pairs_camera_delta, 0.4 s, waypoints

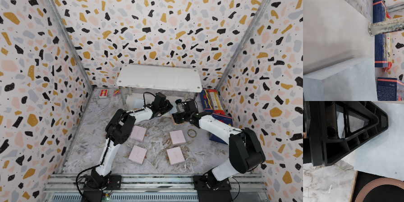R 164 106 895, -37 8 93, 90 -21 38, 7. L 145 39 958, 68 -6 73, 60 -51 -61, 4. Camera 870, 2 -64 -77

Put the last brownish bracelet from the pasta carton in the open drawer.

R: position x=+3 y=+8 z=+8 rotation rx=-1.0 ry=+1.3 rz=-1.0 grip=-7 | L: position x=-8 y=+23 z=+17 rotation rx=-3.3 ry=-2.3 rz=+1.8 grip=+1
